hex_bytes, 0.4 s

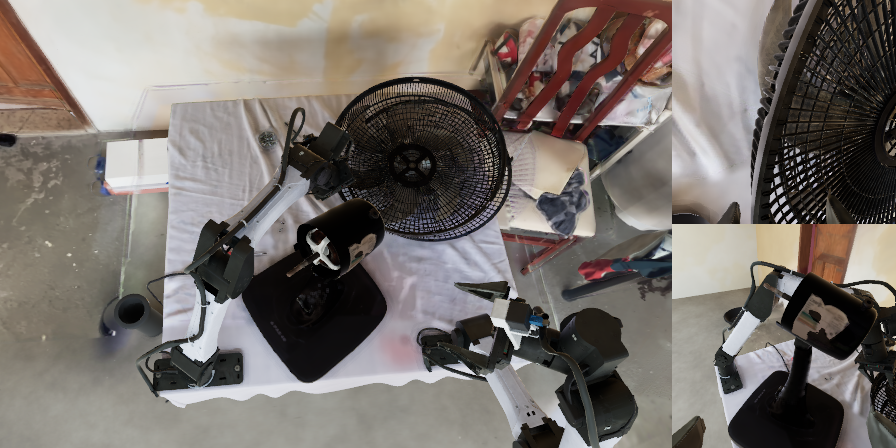R 214 722 152, -92 15 37, 37 -2 93, 92. L 52 1015 532, 36 89 29, 81 -45 38, 47. Camera 1143, 4 92 39, 100 -4 0

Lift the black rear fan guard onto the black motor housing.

8008008008008008000007FB7FF82C7FF7F980B7FC
